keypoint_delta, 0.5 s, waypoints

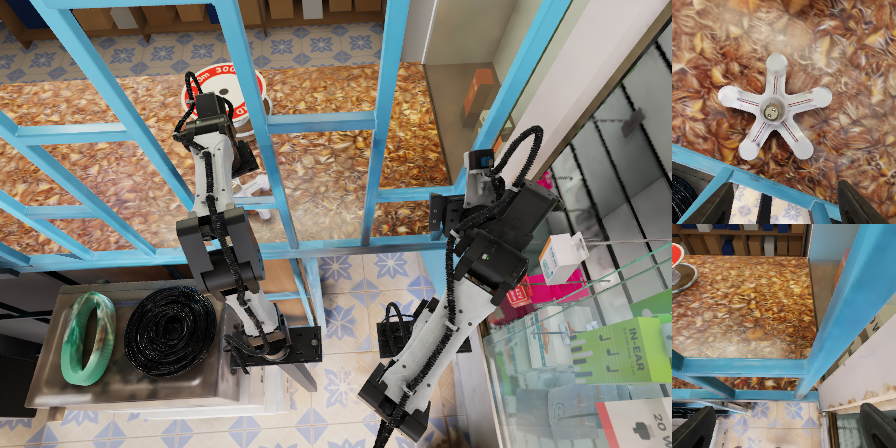R 216 595 368, -6 54 84, 100 -1 8, 94. L -258 739 528, -13 94 33, 90 -3 44, 70. Camera 933, -1 89 46, 100 2 0

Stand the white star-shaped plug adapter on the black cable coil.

R500500500500500500500500500 L486611532450495517476490477
